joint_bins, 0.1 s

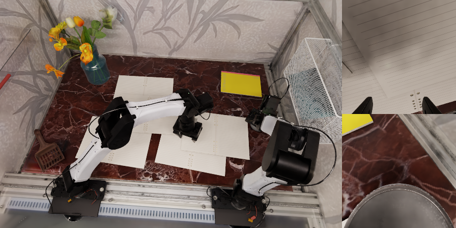R joints -16 89 39 -4 10 12, 337 -433 50, 52 -33 -79, -54 -84 0, 73. L joints -57 135 117 -68 8 -37, 229 -107 54, -10 -13 -99, -35 -92 15, 58. Camera -162 -43 860, 53 2 -85, 6 -100 2

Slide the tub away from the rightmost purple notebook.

128 128 128 128 127 128 180 128 128 128 128 128 128 159
